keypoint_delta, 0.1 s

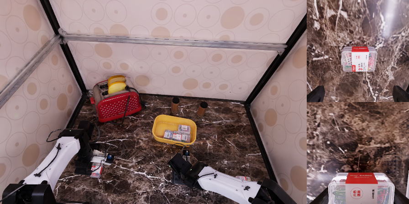R 157 839 241, 2 95 30, 100 1 -9, 68. L -274 767 276, -1 100 -3, -8 -3 -100, 94. Camera 859, 1 76 65, 100 -2 0

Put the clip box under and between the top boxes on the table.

R500500500535500497466500503 L500500500499500495500500504
